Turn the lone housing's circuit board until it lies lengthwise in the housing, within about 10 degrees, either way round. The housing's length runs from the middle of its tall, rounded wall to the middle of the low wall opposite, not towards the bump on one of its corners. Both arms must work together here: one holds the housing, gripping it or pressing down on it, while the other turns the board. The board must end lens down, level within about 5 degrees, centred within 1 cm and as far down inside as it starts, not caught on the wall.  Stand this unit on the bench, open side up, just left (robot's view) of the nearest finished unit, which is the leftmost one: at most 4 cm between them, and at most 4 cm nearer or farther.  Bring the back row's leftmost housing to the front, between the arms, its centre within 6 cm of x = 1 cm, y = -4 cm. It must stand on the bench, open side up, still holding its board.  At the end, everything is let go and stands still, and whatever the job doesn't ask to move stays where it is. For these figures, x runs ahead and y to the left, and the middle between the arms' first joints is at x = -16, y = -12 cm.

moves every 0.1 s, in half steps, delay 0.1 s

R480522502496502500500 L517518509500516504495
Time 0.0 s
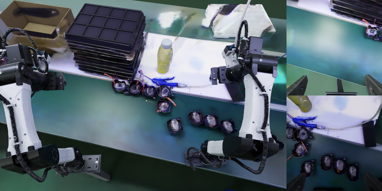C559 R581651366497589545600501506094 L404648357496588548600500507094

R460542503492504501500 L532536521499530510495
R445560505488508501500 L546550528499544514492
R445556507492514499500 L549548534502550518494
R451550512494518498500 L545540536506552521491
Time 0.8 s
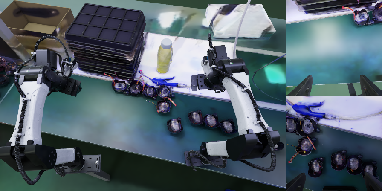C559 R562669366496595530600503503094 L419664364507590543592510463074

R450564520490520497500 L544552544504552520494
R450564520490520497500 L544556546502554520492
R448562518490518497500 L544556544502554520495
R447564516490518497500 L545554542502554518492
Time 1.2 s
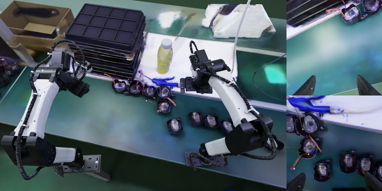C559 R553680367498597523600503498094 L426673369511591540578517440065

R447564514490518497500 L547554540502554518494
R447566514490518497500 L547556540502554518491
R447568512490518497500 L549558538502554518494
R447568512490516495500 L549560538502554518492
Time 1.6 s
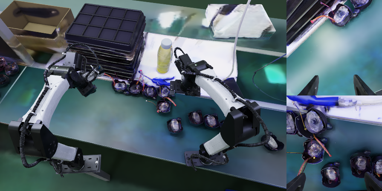C559 R543690368499599516600503493094 L434682375513592536558522421054

R447568510488516495500 L549558536502556518494
R445568509488516497500 L547558536500556520491
R445566509488516497500 L547560534500556520494
R441562511490514499500 L547558536500554520492
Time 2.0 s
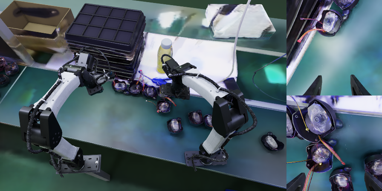C559 R534702369502600508599499488094 L442692379515594530532524408044

R437558511490514501500 L547550538502554518494
R451534512494510503500 L533526535505540512500
R467512511498508504500 L533516537507536511494
R481494506500506504500 L531512537507534509495
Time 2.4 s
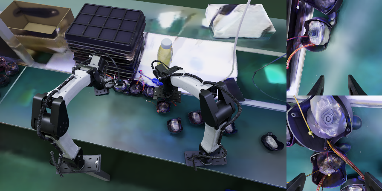C559 R528711370503600504599498484094 L448701382514596524510523403036

R488490505 L533518535505534510500
R488494501 L524516524503526508500
R490494499 L520512520503522508495
R492496499 L518506520503520506495
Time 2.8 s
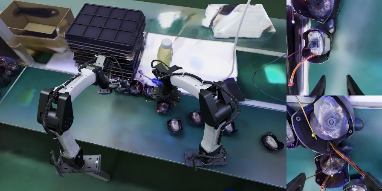C559 R527709371501600505598500482094 L452705385514596523496524403032

R496500496 L518508522503520506500
R501502494 L518510520501518506500
R503504492 L515510517501516506500
R505502492 L517508517501516506500
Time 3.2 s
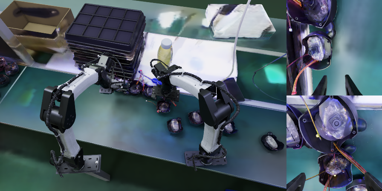C559 R526709372500600505598500482094 L454707387514596522487524404030

R505500492 L515506517502516504500
R504500494 L515506515502514504500
R504500496 L511502513502510504500
L507500511502506502500
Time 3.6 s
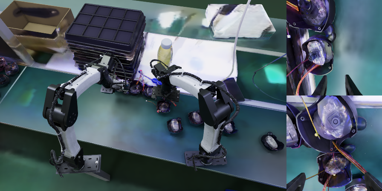C559 R526710371501600504598500482094 L455709388514597522481524405030

L507496511
L505496508
L503496508
L503496508
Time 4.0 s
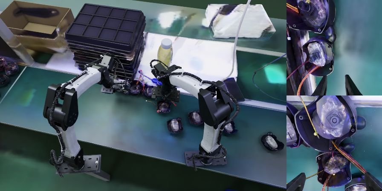C559 R526710371501600504598499482094 L456708388514596522481525405030

L503498506
hold
L500504496
L498502496
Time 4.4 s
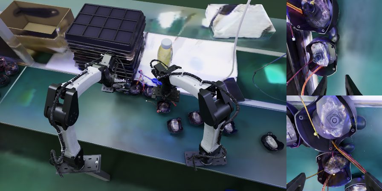C559 R526710371501600504598499482094 L456708390514596523480526405030

L498502496
hold
R497502484 L500510502
R495504469 L503520510
R492506455 L503526510498498500500
R490504447502498500500 L503528510
R488494453508500505500 L503522512
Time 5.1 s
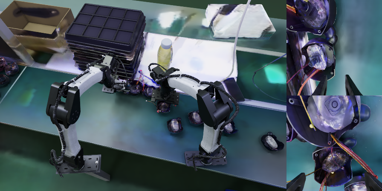C559 R526713364504600499599496484094 L456712389513597520479522405030

R487488459509500507500 L505522514
R488492479511502507500 L505526512
R488498497509504507500 L505530510
R491502507509504507500 L503530506
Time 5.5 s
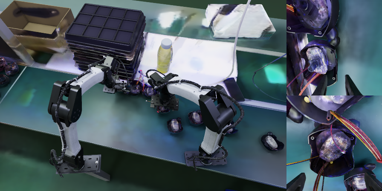C559 R524712359504600500599496485094 L457714392513597522479524405030

R495504508509504507500 L502532502
R496514506508502505500 L500530498
R495520508508502505500 L499532494
R495524508508502505500 L497530490
